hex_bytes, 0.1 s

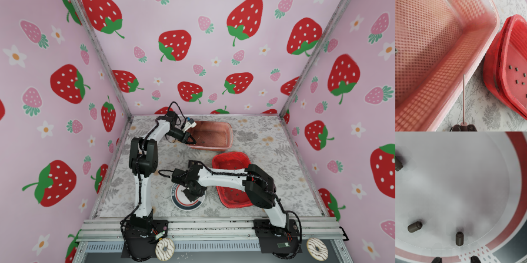R -12 841 263, 0 100 0, 78 0 62, 22. L -22 758 542, 81 59 -7, 41 -63 -66, 4. Camera 878, 0 77 63, 100 0 0

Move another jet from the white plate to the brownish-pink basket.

8028017FC800800800C32800800800800800800FFF
